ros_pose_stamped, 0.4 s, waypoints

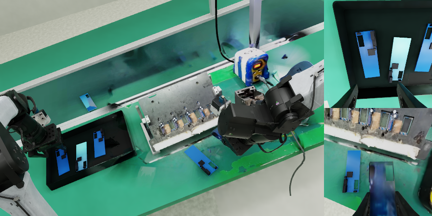R 186 -48 86, 57 24 -79, 35 -94 -3, 38. L 385 470 86, 9 -2 -100, 0 -100 2, 60. Camera -216 128 710, 70 -4 -72, -28 -93 -23
right_pose: {position: {x: 0.1860, y: -0.0483, z: 0.0861}, orientation: {x: -0.930, y: -0.165, z: -0.319, w: 0.071}}
right_gripper: {position: 0.0381}
left_pose: {position: {x: 0.3854, y: 0.4697, z: 0.0861}, orientation: {x: 0.999, y: -0.001, z: 0.046, w: 0.012}}
left_gripper: {position: 0.0598}

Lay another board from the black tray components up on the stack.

right_pose: {position: {x: 0.1871, y: -0.0416, z: 0.0828}, orientation: {x: -0.924, y: -0.151, z: -0.341, w: 0.080}}
right_gripper: {position: 0.0268}
left_pose: {position: {x: 0.3984, y: 0.4816, z: 0.0791}, orientation: {x: 0.997, y: 0.045, z: 0.064, w: -0.001}}
left_gripper: {position: 0.0596}
